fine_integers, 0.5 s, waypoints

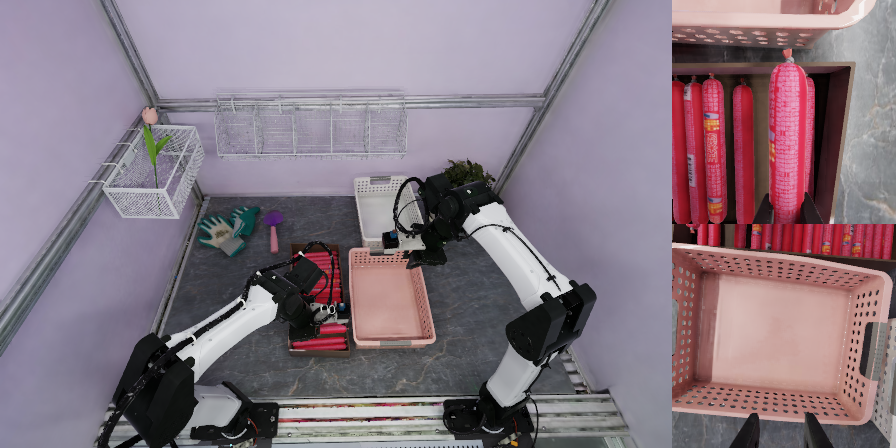R 303 -123 217, 1 37 -93, 99 10 5, 28. L 183 112 90, 0 -33 -95, -100 -4 1, 15. Camera -113 67 870, 64 -1 -77, -2 -100 0
30251,-12316,21718,-19146,-21365,-4126,2786,18306,11214,8993,20830,-19960,3372,1545

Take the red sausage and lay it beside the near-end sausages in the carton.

29687,-12623,20844,-19194,-21152,-3349,2748,17890,11559,8997,20985,-19897,3369,1024
